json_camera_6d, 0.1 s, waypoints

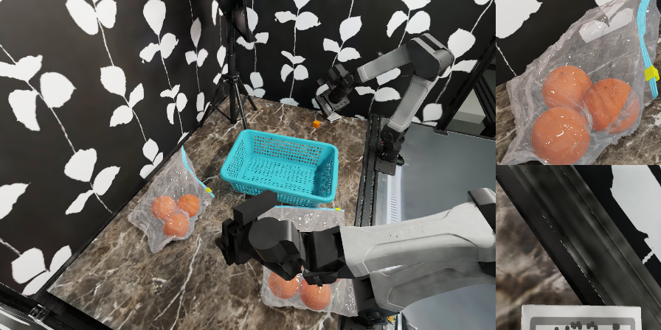R 391 -238 1175, -11 20 97, 83 -52 20, 74. L -51 172 581, -69 -22 69, 72 -30 63, 39. Camera 677, 0 -71 -70
{"right": {"position": [0.391, -0.238, 1.175], "rotation": [-0.543, -0.833, 0.105, 0.832, -0.517, 0.200], "gripper": 0.074}, "left": {"position": [-0.051, 0.172, 0.581], "rotation": [-0.067, -0.930, -0.362, 0.719, -0.296, 0.629], "gripper": 0.039}}

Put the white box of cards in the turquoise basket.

{"right": {"position": [0.391, -0.249, 1.181], "rotation": [-0.535, -0.840, 0.088, 0.838, -0.515, 0.179], "gripper": 0.074}, "left": {"position": [-0.051, 0.171, 0.582], "rotation": [-0.063, -0.930, -0.363, 0.718, -0.294, 0.631], "gripper": 0.039}}
